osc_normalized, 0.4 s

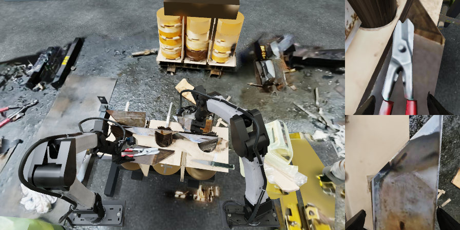R 415 -108 26, 10 22 -97, 98 -18 6, 91. L 264 201 18, 9 -66 -74, -99 -17 2, 65. Camera -100 -19 889, 56 3 -83, 1 -100 -3

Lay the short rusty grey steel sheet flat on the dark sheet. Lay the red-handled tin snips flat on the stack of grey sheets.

[0.005, 0.000, 0.055, 0.005, -0.025, 0.003, -1.00, 0.014, -0.002, 0.055, 0.003, -0.046, 0.003, -0.42]
